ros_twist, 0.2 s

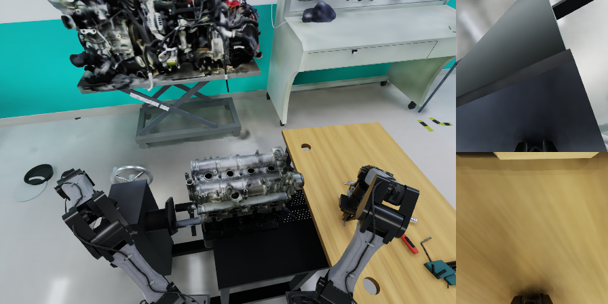R 292 -422 15, -12 8 -99, -43 -90 -1, 12. L 306 508 87, 13 -6 -99, 35 94 -2, 13. Camera -111 52 871, 68 0 -74, -2 -100 -2

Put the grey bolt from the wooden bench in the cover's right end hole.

right_twist: {linear: {x: 0.000, y: 0.002, z: 0.123}, angular: {x: -0.11, y: -0.20, z: -0.03}}
right_gripper: {position: 0.000}
left_twist: {linear: {x: -0.009, y: -0.007, z: 0.106}, angular: {x: 0.19, y: 0.40, z: -0.42}}
left_gripper: {position: 0.000}
